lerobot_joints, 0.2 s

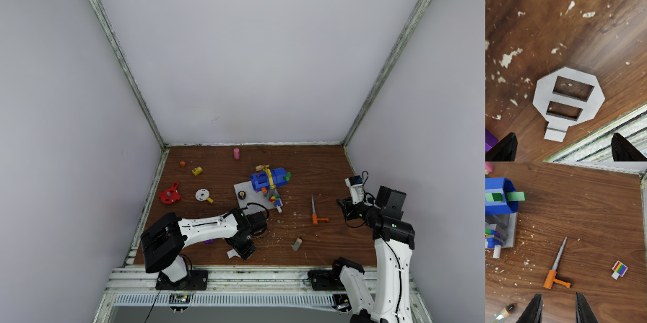R joints -22 44 53 -56 -23 -21, 228 -322 237, 73 13 -67, 17 -99 -1, 32. L joints -62 92 57 -58 0 -16, 116 80 51, -3 4 -100, -73 -68 -1, 88. Camera -130 49 910, 64 2 -77, 0 -100 -2
{"right_j1.pos": -21.8, "right_j2.pos": 43.6, "right_j3.pos": 53.4, "right_j4.pos": -55.7, "right_j5.pos": -22.9, "right_j6.pos": -21.4, "right_grip.pos": 34, "left_j1.pos": -62.4, "left_j2.pos": 92.3, "left_j3.pos": 57.2, "left_j4.pos": -57.8, "left_j5.pos": 0.5, "left_j6.pos": -16.5, "left_grip.pos": 93}

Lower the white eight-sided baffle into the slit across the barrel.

{"right_j1.pos": -21.8, "right_j2.pos": 43.6, "right_j3.pos": 53.4, "right_j4.pos": -55.7, "right_j5.pos": -22.9, "right_j6.pos": -21.4, "right_grip.pos": 33, "left_j1.pos": -62.0, "left_j2.pos": 95.0, "left_j3.pos": 55.7, "left_j4.pos": -52.8, "left_j5.pos": 0.8, "left_j6.pos": -16.1, "left_grip.pos": 100}
